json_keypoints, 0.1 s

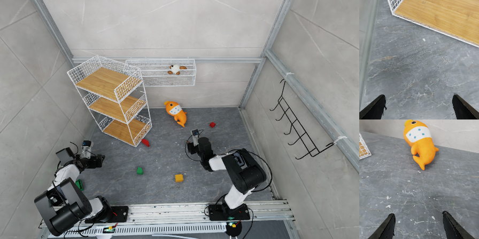R 385 -142 85, 84 32 -43, 36 -93 0, 61. L 276 423 89, 69 -6 -72, -6 -100 3, 88. Camera -135 -50 904, 65 -1 -76, -2 -100 0
{"right": {"points": [284.4, -180.9, 137.1, 370.8, -104.3, 85.2, 400.0, -179.5, 85.5]}, "left": {"points": [194.0, 430.3, 175.4, 273.3, 369.0, 90.3, 279.6, 476.5, 86.9]}}

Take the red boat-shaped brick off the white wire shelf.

{"right": {"points": [297.2, -120.8, 134.2, 364.1, -30.7, 75.9, 407.3, -97.8, 76.4]}, "left": {"points": [186.6, 447.3, 186.8, 219.0, 371.1, 84.6, 254.5, 472.6, 77.0]}}
